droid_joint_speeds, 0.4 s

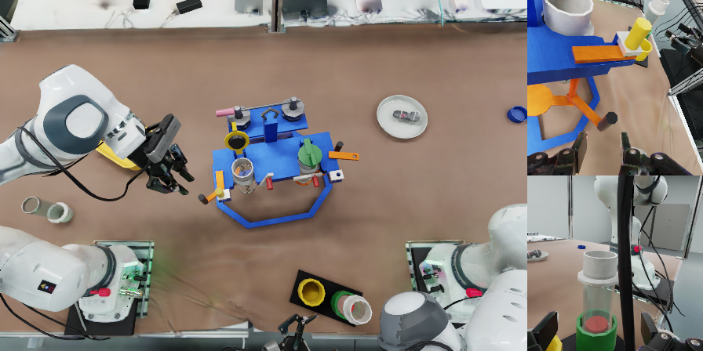R joints 122 68 -14 -52 0 41 164, -159 -110 136, 46 -87 -17, -87 -48 7, 84. L joints -21 -32 -7 -159 -46 112 91, 201 248 251, -37 -51 -78, -93 19 32, 36. Camera -14 30 934, 33 2 -94, 0 -100 -2

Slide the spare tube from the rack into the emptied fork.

[0.19, -0.09, -0.27, -0.30, 0.14, 0.15, -0.11, 0.00, 0.00, 0.00, 0.00, 0.00, 0.00, 0.00, 0.00, 0.58]
